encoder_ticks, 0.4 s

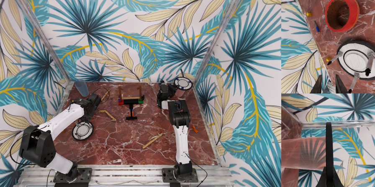R joints 8 138 86 54 63 -91, 579 -371 145, 58 -82 0, 0 0 100, 9. L joints -20 90 68 -62 -40 10, 309 309 156, 28 58 -76, -36 -67 -65, 22. Camera -110 -60 911, 63 -2 -78, 0 -100 2
2141,3618,3021,2659,2767,1017,9,1821,3070,2821,1337,1592,2156,22

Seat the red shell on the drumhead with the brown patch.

2141,3618,3021,2659,2767,1017,0,1965,3233,3065,1325,1760,2270,22
